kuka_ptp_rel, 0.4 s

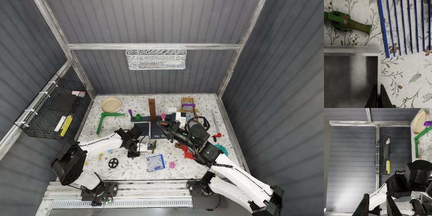R joints 42 48 43 6 -15 90, 212 -45 358, 52 85 1, 0 1 -100, 24. L joints -41 91 51 -43 11 47, 191 97 41, -3 -24 -97, -100 -2 4, 3. Camera -119 -55 894, 63 0 -78, -1 -100 -1

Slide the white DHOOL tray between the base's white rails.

L: PTP_REL {A1 2.42, A2 2.90, A3 3.14, A4 -0.74, A5 0.31, A6 2.43}
L: GRIP(0.0)
